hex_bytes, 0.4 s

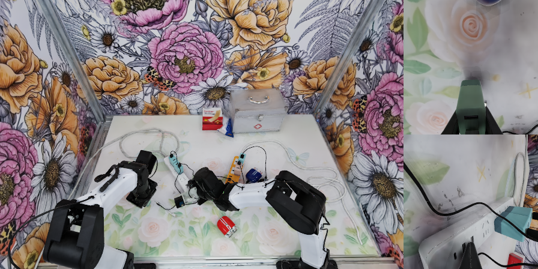R -51 845 438, -58 64 50, -29 -74 60, 0. L -218 826 372, -6 99 9, 47 -5 88, 27. Camera 881, 0 76 65, 100 0 0

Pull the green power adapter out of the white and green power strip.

800800800800800800FFF8008037FA8058137FE86F
